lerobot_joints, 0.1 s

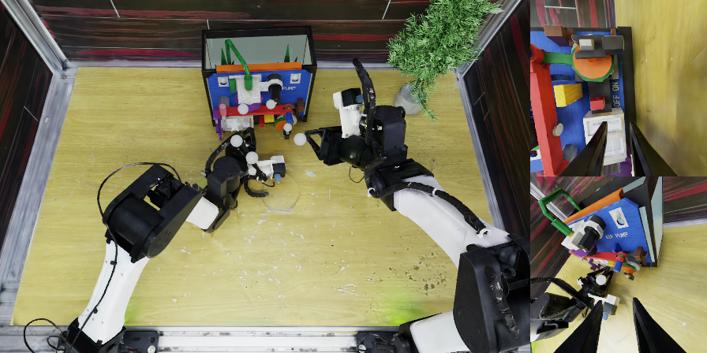R joints 14 93 55 7 -27 16, 422 -123 165, 63 61 -48, 41 -79 -45, 39. L joints -36 138 61 68 -18 89, 488 25 43, 95 -29 -15, -13 7 -99, 28. Camera 4 -5 857, 42 -1 -91, 0 -100 1
{"right_j1.pos": 13.6, "right_j2.pos": 93.2, "right_j3.pos": 55.1, "right_j4.pos": 6.8, "right_j5.pos": -26.6, "right_j6.pos": 15.9, "right_grip.pos": 44, "left_j1.pos": -35.6, "left_j2.pos": 137.5, "left_j3.pos": 60.6, "left_j4.pos": 68.2, "left_j5.pos": -18.1, "left_j6.pos": 88.7, "left_grip.pos": 31}

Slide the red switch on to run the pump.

{"right_j1.pos": 13.6, "right_j2.pos": 93.2, "right_j3.pos": 55.1, "right_j4.pos": 6.8, "right_j5.pos": -26.6, "right_j6.pos": 15.9, "right_grip.pos": 44, "left_j1.pos": -37.3, "left_j2.pos": 134.6, "left_j3.pos": 58.2, "left_j4.pos": 70.9, "left_j5.pos": -18.8, "left_j6.pos": 88.5, "left_grip.pos": 30}
